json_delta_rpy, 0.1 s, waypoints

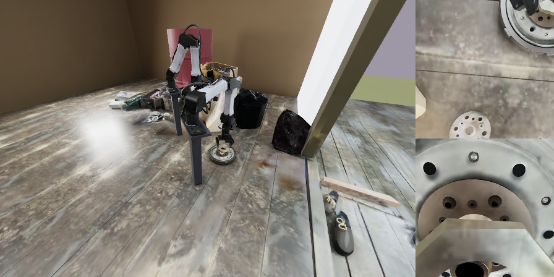R 278 -131 99, -3 -2 -100, 97 -25 -3, 88. L 231 99 310, 27 -25 -93, -67 -74 1, 60. Camera -146 -899 789, 29 76 -58, 94 -35 0

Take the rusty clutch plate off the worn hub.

{"right": {"position": {"x": 8.7, "y": -22.6, "z": 42.9}, "rotation": {"roll": 1.1, "pitch": -1.4, "yaw": -10.9}, "grip": 0.52}, "left": {"position": {"x": -0.5, "y": 0.7, "z": 0.4}, "rotation": {"roll": 0.0, "pitch": -0.3, "yaw": 0.0}}}
